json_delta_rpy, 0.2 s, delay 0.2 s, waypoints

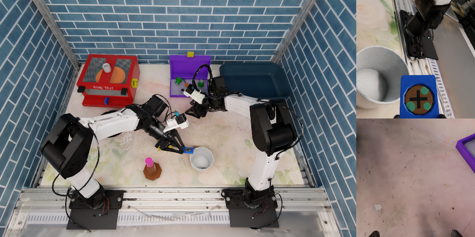R 400 -76 67, 25 69 -67, 91 -41 -9, 59. L 160 -28 143, -49 -79 -37, -77 21 60, 31. Camera -118 -8 833, 51 -1 -86, -1 -100 1

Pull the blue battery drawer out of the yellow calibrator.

{"right": {"position": {"x": 51.0, "y": -2.7, "z": -2.0}, "rotation": {"roll": -4.9, "pitch": 1.0, "yaw": -16.4}, "grip": 0.57}, "left": {"position": {"x": -8.9, "y": -67.9, "z": -13.9}, "rotation": {"roll": -5.0, "pitch": 12.5, "yaw": -7.1}, "grip": 0.00}}
